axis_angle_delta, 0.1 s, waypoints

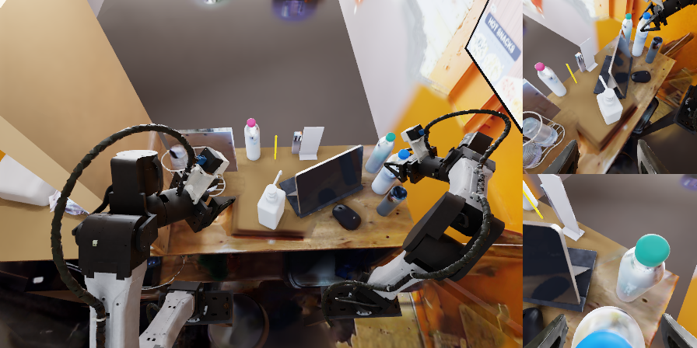R 362 -368 172, 66 43 -62, 55 -84 0, 78. L 178 113 373, 50 -65 -57, -79 -61 0, 51. Camera -83 34 894, 49 0 -87, -3 -100 -2

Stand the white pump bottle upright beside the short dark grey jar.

right position: -3.2 -1.4 2.5; rotation: -0.19 0.95 -0.23 2.9; gripper: 7.9
left position: 0.1 0.1 0.0; rotation: -0.03 0.21 0.98 0.6; gripper: 5.1
